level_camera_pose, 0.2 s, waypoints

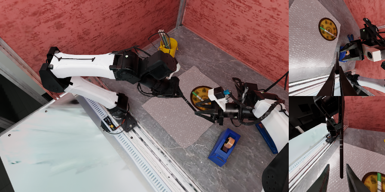R 207 576 259, -91 35 21, 27 14 95, 39. L 123 521 294, 73 68 -1, 63 -68 -36, 10. Camera 738, -1 87 49, 100 2 0
R552644315409535521527514595039 L531630324573568499563432464010

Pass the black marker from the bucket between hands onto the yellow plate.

R547642319410534527532510594040 L531630323573568499563432463000
